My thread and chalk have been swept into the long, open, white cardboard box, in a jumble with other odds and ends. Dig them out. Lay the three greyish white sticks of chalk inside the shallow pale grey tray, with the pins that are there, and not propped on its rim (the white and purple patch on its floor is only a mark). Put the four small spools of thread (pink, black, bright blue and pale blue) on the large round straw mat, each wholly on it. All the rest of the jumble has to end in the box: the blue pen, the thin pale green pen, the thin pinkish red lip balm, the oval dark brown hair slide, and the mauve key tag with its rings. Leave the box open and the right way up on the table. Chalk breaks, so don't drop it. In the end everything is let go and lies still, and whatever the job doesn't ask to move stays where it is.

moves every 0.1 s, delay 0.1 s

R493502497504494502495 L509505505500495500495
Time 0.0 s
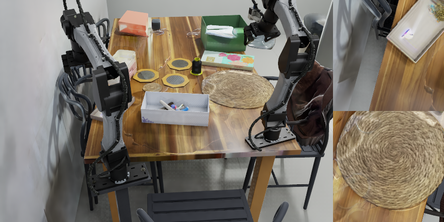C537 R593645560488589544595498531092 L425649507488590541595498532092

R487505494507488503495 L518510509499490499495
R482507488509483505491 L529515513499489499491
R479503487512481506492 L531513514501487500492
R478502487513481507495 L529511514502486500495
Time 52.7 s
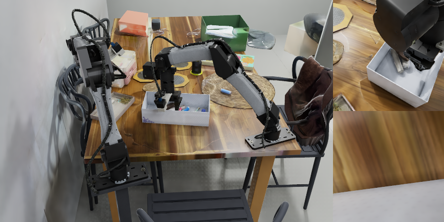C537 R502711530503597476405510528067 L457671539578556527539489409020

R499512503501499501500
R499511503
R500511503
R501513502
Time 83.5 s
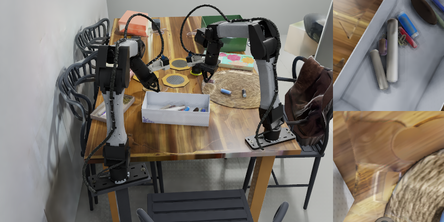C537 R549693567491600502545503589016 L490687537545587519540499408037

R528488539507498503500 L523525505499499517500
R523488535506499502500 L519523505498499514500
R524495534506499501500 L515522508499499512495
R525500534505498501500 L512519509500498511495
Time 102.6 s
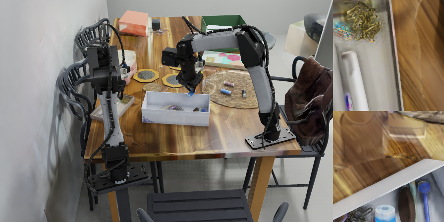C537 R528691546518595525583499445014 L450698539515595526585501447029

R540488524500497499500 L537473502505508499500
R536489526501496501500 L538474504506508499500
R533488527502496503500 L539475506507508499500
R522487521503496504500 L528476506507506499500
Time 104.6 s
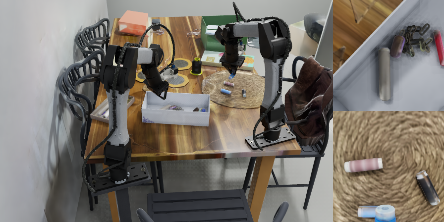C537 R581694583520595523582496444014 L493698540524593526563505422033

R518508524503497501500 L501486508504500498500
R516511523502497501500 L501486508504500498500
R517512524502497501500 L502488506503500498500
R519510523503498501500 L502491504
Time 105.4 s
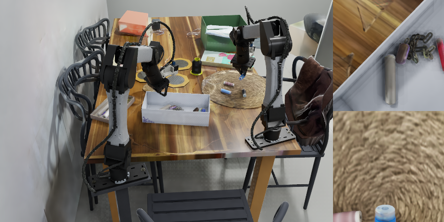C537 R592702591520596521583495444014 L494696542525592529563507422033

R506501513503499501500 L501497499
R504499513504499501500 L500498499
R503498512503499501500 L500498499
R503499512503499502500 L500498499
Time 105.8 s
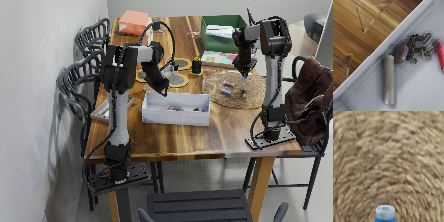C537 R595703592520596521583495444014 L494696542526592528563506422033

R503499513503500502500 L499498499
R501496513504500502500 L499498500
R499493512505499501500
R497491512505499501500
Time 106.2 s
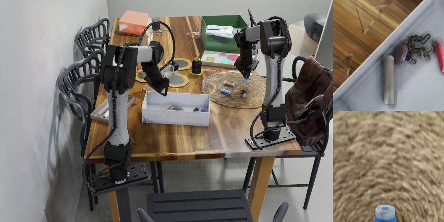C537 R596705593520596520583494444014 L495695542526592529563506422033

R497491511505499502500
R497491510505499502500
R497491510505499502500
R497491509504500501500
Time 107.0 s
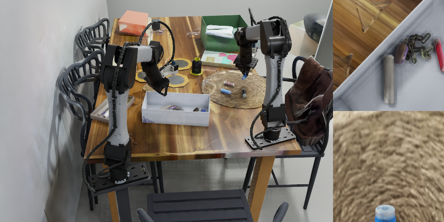C537 R596703596519595524583497445014 L494695542526592529563506422033

R500498499
R500498499
R500498499
R500498499
R500498499
R500498499
R500498499
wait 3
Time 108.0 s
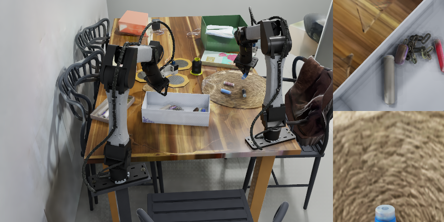C537 R596703596519595525583498445014 L494695542526592529563506422033

R500502499
R500502499
R500502499
R500502499
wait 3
R499509500499500501500 L503509505501500500500
R498517500498500502500 L506517510503500499500
R498525499497500502500 L507532512
R498530500496500502500 L508546510500499500500
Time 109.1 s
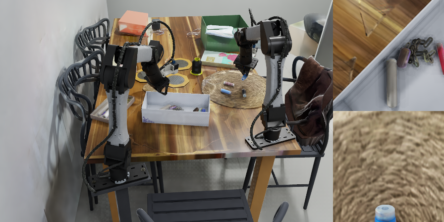C537 R595705595518595524583499445014 L495695545528590533563509423033

R499528501496500502500 L506546505
R500527501496500501500 L504545503497499501500
R501523500497501501500 L502540501
R501520501 L502537501
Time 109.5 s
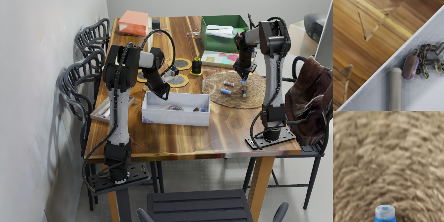C537 R595710595516596522584499445014 L496705546527590533564508423033

R501519500 L501537499497500502500
R501518500 L501535499497500502500
R501517499497501500500 L500532497497500502500
R501516499497500500500 L500529496497500502500
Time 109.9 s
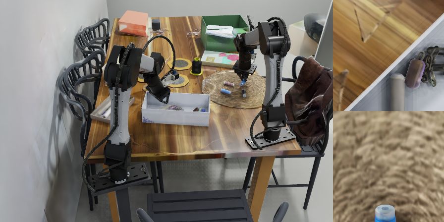C537 R595712595516596522584499445014 L496710547528590533564508423033

R502515499497501500500 L500528495496500502500
R502514499497501500500 L500528495496500502500
R502513499497501500500 L499530494496500502500
R502513499497500500500 L499528493496500502500
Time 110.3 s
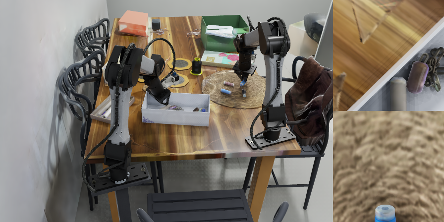C537 R595712595516596523584499445014 L496712548528590533564508423033

R501513499497500500516 L499528492496500502500
R501511499497500500516 L500527493496500502500
R500506499498500500510 L500525493496500502500
L500524493496500502500
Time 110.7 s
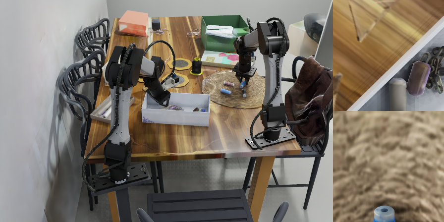C537 R595715594516597520583497445029 L496714548528590533564508423033

L499523492496500502500
L499522492496500502500
L499522492495500502495
L500521492495500502495
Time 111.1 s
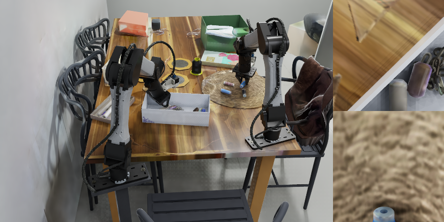C537 R595715594516597520583498445029 L496715548528590533564508423031

L499519493496500502491
L499512495497500502491
L499504499499500501491
L500501501500500501491
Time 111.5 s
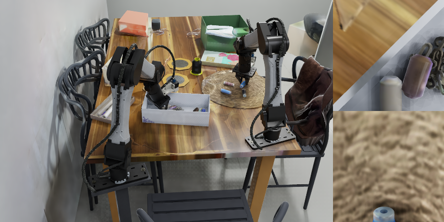C537 R595715594516597520583498445029 L496719546527592529563506423019

L499501501500500501491
L499501501500500501493
L500500501500500501493
L500500501500500501495
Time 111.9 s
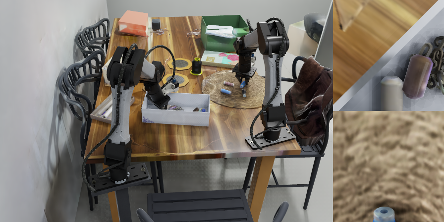C537 R595715594516597520583498445029 L496719546526592529563506423015

L500500500500500500506
hold
hold
hold
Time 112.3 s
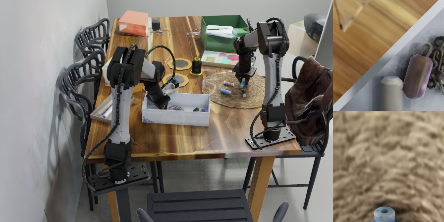C537 R595715594516597520583498445029 L496719546526592529563506423015

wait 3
R501494498499500499500 L499496496499500501500
R502489495498500499500 L498492492498500501500
R502473495499501498500 L499477489497500501500
R503460496500501497500 L499463485496500501500
R503441499505501496500 L499441486
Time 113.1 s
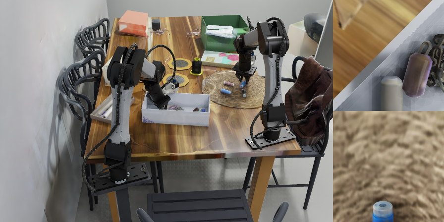C537 R595711594516597517583496445029 L495718544524594526563505423015

R503428500510501494500 L500421491501500499500
R504429498512501493500 L490416497505498497500
R502437497512500492500 L479424495505495496500
R501462495507500494500 L466451489501492497500
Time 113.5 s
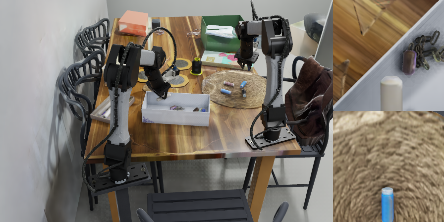C537 R595690596520594529583499445029 L493696545524592530565508425015

R502481495503501495500 L455472488498489497500
R503491496501501496500 L454483488498488497500
R503493497502501497500 L456487488499488496500
R502493499503501497500 L458489487500489495500
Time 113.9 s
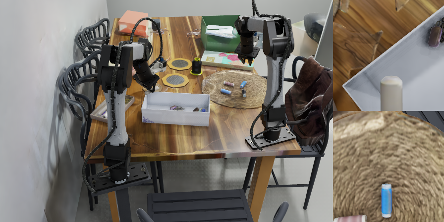C537 R596689595521594528583498444029 L479694544520593530574506434015

R501492500503501498500 L459489488501489495500
R500493500503500498500 L472488491502492495500
R500494500 L473490492503493495500
R501495500 L471492493504493495500
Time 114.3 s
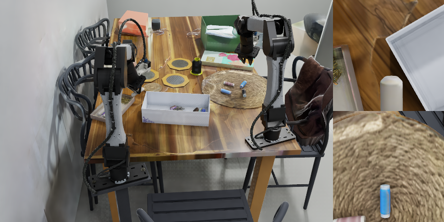C537 R596687595523593530583497444029 L466694542517594531582504443015

L464495494504491495500
L473491497505494496500
R500504500 L477496499506496496500
R500503500 L480502498506498496500
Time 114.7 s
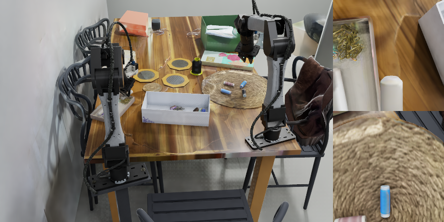C537 R596686595524592531583497444029 L454698541515594532588502453015

R500502501 L479507497505498496500
L478506498505497497500
L488500501505499497500
L493501501504500497500
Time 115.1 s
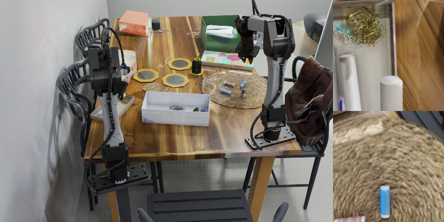C537 R596686595524592531583498444029 L447701540514593533591502458015

L494503500503501497500
L493506498502500497500
L494506497502500497500
L496504497502500497500
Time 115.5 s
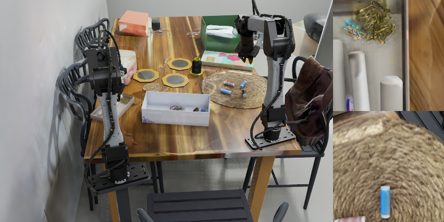C537 R596686595524592531583498444029 L444703540513593534591502459015

L497503498502500497500
L496503498502500496500
L496504498502500496500
L498502498502501496500
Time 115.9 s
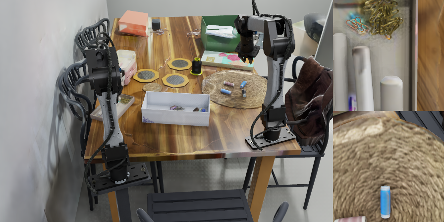C537 R596686595524592531583498444029 L441705539513593534592502461015

L501499498502502497500
L503497499502502497500
L503497499502502497500
L503497499502501497500
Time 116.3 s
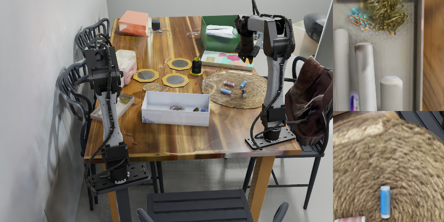C537 R596686595524592531583498444029 L441706539513593534592501461015

L503497499502501497500
L503497499502501497500
L502497499
L501496500
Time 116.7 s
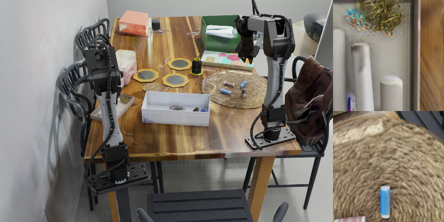C537 R596686595524592531583498444029 L442706539516593534592499460015

L500495500
L500495500
L500496500
L500496500
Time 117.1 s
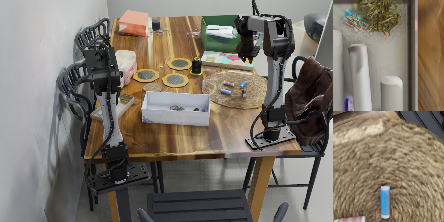C537 R596686595524592531583498444029 L442706539517592534591498460015

L499496501
L499498501
hold
hold
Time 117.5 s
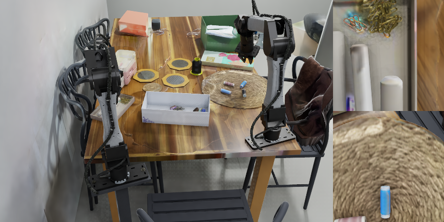C537 R596687595524592531583498444029 L442705539516592535591499460015

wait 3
L499508503501500501500
L498516505502500501500
L499528503
L499537501
L500538500498500500500
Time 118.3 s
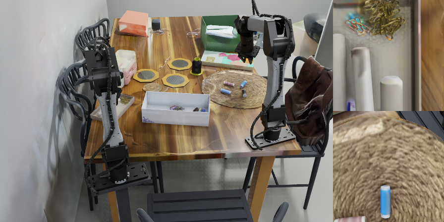C537 R596687595523592531583498444029 L442710539516591538591501460015

L499535501
L499526501
L499520501
L500515500
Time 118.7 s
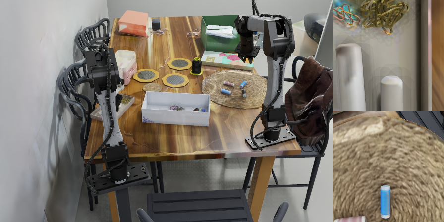C537 R596687595523592531583498444029 L442716540516591537591501460015

L500514499
L500513497496500500514
L501513496496500499510
L501514496496500499505
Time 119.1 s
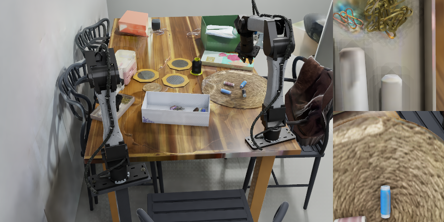C537 R596687595523592531583498444029 L441716540515591539591502460026

L501513496496500499500
L501511496496500500500
L500506497
L500502498
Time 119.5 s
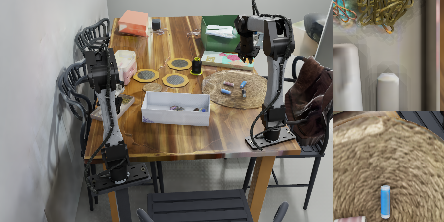C537 R596687595523592531583498444029 L442719540516592536591500460024

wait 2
L500502497
L501502496498500500500
L502496494497500500500
L502490492496500499500
L503471492497500499500
L503453494499500498500
L502430500506500498500
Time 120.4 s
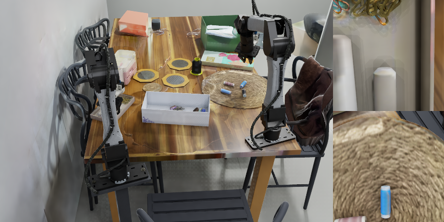C537 R596687595523592531583498444029 L442717537517594531591496460024

L501415505512500497500
L500420504514500496500
L501431501513500495500
L503457498508501495500
